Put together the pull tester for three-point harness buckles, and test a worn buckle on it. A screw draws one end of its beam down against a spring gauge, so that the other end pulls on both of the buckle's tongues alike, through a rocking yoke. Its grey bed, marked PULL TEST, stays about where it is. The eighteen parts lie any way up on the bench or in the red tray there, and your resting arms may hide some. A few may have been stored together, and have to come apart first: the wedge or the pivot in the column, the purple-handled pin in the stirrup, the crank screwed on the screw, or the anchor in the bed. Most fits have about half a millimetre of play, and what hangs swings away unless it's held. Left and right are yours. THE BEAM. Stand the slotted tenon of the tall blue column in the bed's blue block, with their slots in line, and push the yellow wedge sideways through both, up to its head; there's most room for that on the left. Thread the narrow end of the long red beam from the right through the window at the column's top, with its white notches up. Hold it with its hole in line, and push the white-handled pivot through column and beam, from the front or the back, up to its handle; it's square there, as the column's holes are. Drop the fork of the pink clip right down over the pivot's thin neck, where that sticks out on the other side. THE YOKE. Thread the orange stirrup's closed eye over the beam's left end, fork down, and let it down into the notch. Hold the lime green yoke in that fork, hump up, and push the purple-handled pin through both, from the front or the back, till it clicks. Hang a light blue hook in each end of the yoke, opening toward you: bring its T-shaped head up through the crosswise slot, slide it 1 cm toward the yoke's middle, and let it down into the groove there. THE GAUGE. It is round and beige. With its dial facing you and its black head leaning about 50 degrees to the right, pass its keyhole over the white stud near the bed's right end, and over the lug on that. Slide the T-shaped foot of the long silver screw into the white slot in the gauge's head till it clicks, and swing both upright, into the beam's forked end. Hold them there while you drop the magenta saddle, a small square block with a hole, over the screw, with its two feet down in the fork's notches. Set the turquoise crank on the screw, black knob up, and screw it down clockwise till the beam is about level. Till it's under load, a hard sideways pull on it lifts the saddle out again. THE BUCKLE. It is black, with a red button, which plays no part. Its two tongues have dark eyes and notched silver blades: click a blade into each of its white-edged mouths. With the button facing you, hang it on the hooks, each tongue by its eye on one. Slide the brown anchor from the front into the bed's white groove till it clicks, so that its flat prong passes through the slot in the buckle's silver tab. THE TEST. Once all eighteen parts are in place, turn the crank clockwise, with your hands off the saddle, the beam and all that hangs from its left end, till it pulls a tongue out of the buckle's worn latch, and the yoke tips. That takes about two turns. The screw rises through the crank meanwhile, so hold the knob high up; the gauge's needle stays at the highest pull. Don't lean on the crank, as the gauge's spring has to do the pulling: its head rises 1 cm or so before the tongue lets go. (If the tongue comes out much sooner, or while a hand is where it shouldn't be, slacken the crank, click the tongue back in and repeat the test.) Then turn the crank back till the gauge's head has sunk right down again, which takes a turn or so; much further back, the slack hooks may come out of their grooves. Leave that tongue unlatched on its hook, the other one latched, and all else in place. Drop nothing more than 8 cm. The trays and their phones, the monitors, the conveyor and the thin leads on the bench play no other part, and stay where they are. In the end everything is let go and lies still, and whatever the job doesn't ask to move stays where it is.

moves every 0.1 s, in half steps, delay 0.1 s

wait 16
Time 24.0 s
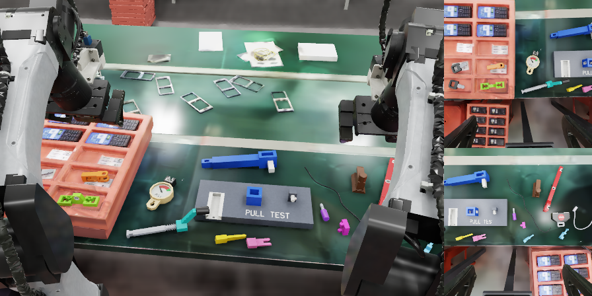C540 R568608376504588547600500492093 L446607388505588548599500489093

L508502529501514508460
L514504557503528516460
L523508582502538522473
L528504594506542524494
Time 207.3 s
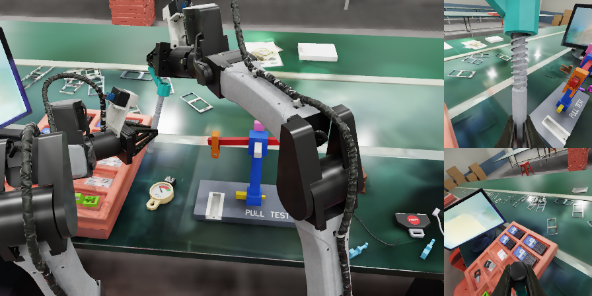C540 R465598431431529566572538558017 L467633415574520564567492426013

R485500453492500497490 L500494502
R492504463492502497490 L500494502
R500504470494502498490 L500494502
R501504478 L500494500
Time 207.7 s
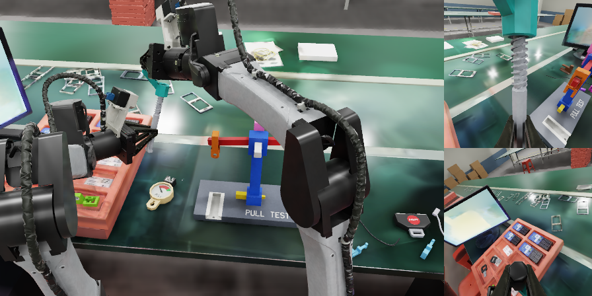C540 R464596426430530565571539559017 L467633415574520564567493426013

R503504478 L500498500
R503502480
R501504484
R503504488
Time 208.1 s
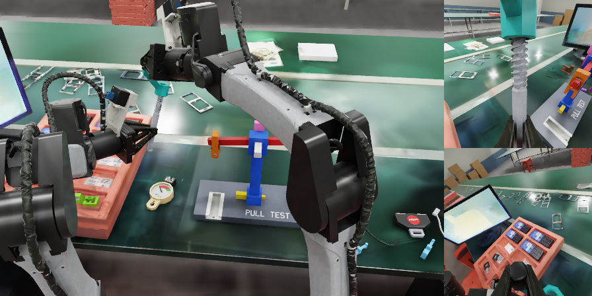C540 R465595423430531564571539559017 L467632416574519565567494426013

R507504490498504500490
R509502489
R507502492
hold
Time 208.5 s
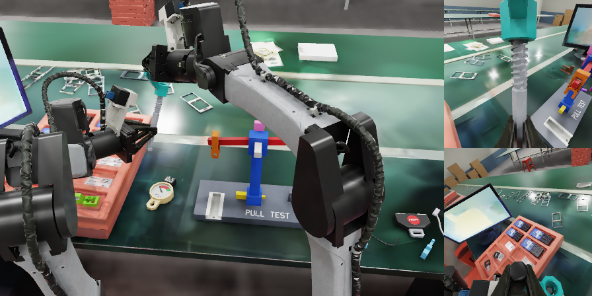C540 R466595421430531564571539559017 L467632416574519565567494426013

hold
hold
hold
hold
hold
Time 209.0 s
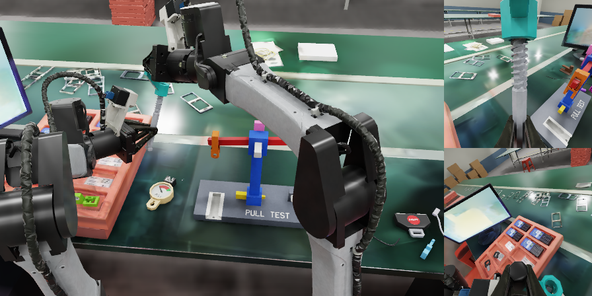C540 R466595421430531564571539558017 L467632416574519564566494425013

hold
hold
hold
hold
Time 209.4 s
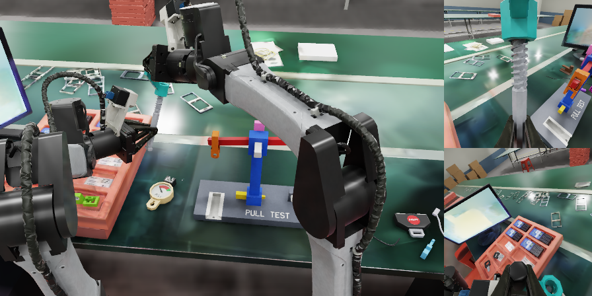C540 R466595421431531565572540557017 L467632416574519564566494425013

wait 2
R500498502 L498504498
R502494502 L496504498
R502490504 L496508498
R504486504 L494512496
R506482506 L494518494
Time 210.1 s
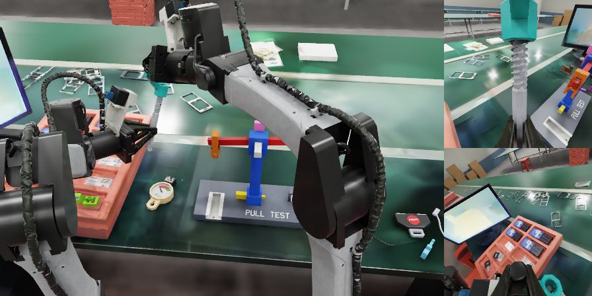C540 R466596421431532565572540557017 L467633416574519564566493425013

R505476508 L495522492
R514472523510504497490 L493534508488492501490
R523474538519506493490 L495548522476484504490
R540482561525512486490 L493558538463478508490
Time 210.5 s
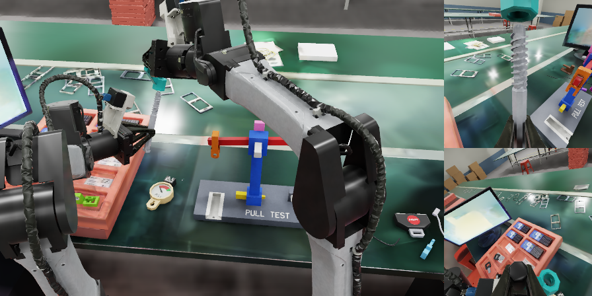C540 R468592422433530568574536557017 L465637417572523566569489429013

R553484578531516482490 L491558549457474511490
R542484567527512484490 L493544540465480512490
R546490565525512484490 L498546534467480512490
R550494566523514484490 L502552530465482514490
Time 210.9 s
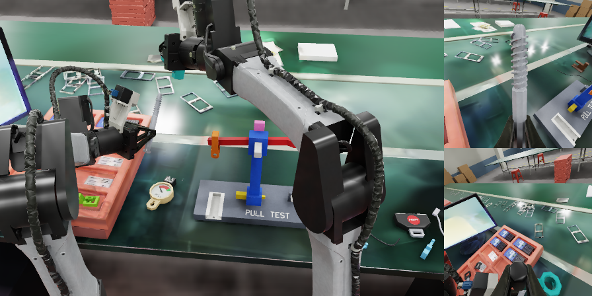C540 R475591430440527575580525555017 L464641423566534567575483436013

R561494574523516484490 L506554534463484516490
R546496561517512487490 L502542526471488512490
R550498560515512485490 L501544520471488514490
R554498558515514483490 L505548516469488516490
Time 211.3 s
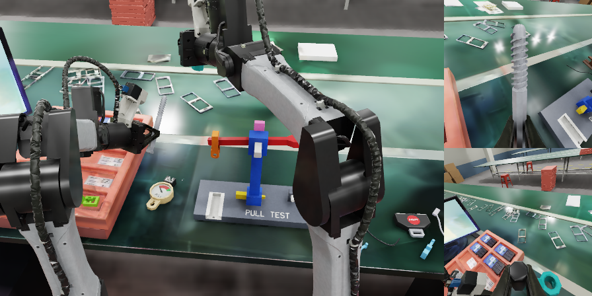C540 R485591439449526582586514549017 L465646429559548565579478443013

R566500563515516481490 L509550521467488518490
R552502554513514487490 L509542513473490516490
R557506552511514485490 L506544506473490518490
R561508550509514483490 L504546506471488520490
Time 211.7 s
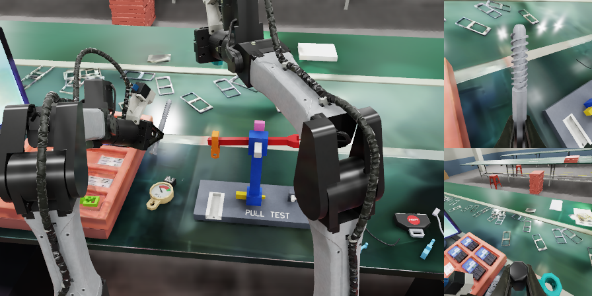C540 R494592444458526587591507542017 L466651432555558561582478448013

R574512555509518481490 L507550511468490522490
R559508546507514484490 L506542504473492518490
R563514542505514482490 L504544496473492520490
R565516541503514482490 L502546494470490522490
